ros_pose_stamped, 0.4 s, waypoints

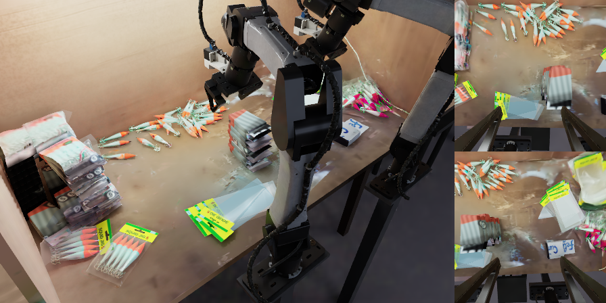R 304 -146 263, 41 -1 -91, -2 -100 0, 89. L 329 134 243, 38 0 -92, 2 -100 0, 88. Camera -257 588 705, 61 -47 -65, -61 -79 -1
right_pose: {position: {x: 0.3036, y: -0.1460, z: 0.2632}, orientation: {x: 0.978, y: -0.008, z: 0.208, w: 0.004}}
right_gripper: {position: 0.0886}
left_pose: {position: {x: 0.3287, y: 0.1342, z: 0.2428}, orientation: {x: -0.981, y: -0.008, z: -0.196, w: 0.000}}
left_gripper: {position: 0.0878}

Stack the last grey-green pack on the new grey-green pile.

right_pose: {position: {x: 0.3034, y: -0.1460, z: 0.2631}, orientation: {x: 0.978, y: -0.008, z: 0.207, w: 0.004}}
left_pose: {position: {x: 0.3211, y: 0.1348, z: 0.2473}, orientation: {x: -0.981, y: 0.001, z: -0.196, w: 0.000}}
left_gripper: {position: 0.0881}
